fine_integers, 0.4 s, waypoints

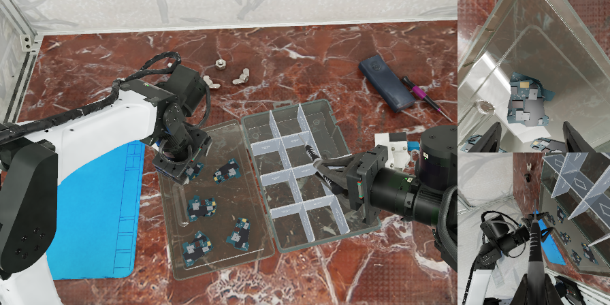R 245 -121 195, 50 74 -45, -44 -23 -87, 14. L 331 106 36, 5 -15 -99, 84 -53 12, 61. Camera 5 -9 726, 46 6 -89, 1 -100 -6
24527,-12120,19528,-18681,8261,-2254,1373,33117,10570,3561,26208,14307,-421,6115

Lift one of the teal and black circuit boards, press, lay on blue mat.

24528,-12120,19524,-18688,8260,-2252,0,32816,10635,2924,26319,14375,-633,6160
